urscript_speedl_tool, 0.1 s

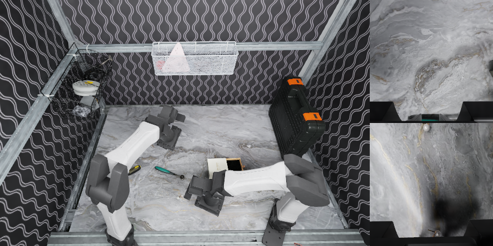R 128 861 240, -10 99 4, 40 1 91, 33. L -76 751 471, 17 91 37, 91 -1 -41, 27. Camera 874, 0 77 64, 100 1 0

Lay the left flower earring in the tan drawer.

speedl(in_tool([0.001, -0.004, -0.003, 0.00, 0.00, 0.00]), a=5) # right
rq_move(151) # right
speedl(in_tool([0.000, 0.000, 0.000, 0.00, 0.00, 0.00]), a=5) # left
rq_move(157) # left
